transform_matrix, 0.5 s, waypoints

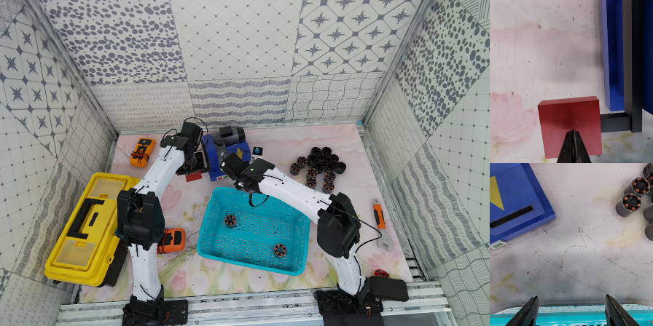R 377 -39 146, 50 -18 -85, -25 -97 6, 63. L 466 198 113, 29 5 -96, 13 -99 -1, 2. Camera -108 22 995, 56 -2 -83, -6 -100 -1
right matrix: 0.830 -0.253 0.498 0.377 -0.185 -0.966 -0.182 -0.039 0.526 0.059 -0.848 0.146; gripper: 0.063
left matrix: 0.948 0.131 0.290 0.466 0.122 -0.991 0.049 0.198 0.294 -0.011 -0.956 0.113; gripper: 0.002

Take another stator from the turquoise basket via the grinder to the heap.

right matrix: 0.842 -0.190 0.506 0.319 -0.140 -0.981 -0.135 0.019 0.521 0.043 -0.852 0.147
left matrix: 0.948 0.131 0.291 0.467 0.122 -0.991 0.049 0.198 0.295 -0.011 -0.955 0.113
